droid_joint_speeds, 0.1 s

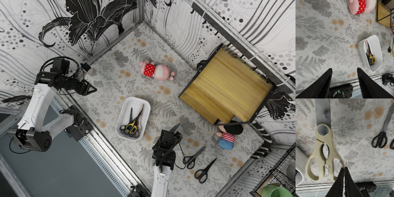R joints 34 97 75 -66 7 30, 268 -153 115, 10 -10 -99, 6 -99 10, 5. L joints 40 63 51 -69 33 23, 198 354 163, 45 -32 -83, 14 -90 42, 58. Camera 272 -18 997, 13 14 -98, 74 -68 0

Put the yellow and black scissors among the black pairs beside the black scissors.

[-0.80, 0.14, -0.31, 0.49, -0.20, -0.64, 1.00, 0.00, 0.00, 0.00, 0.00, 0.00, 0.00, 0.34]
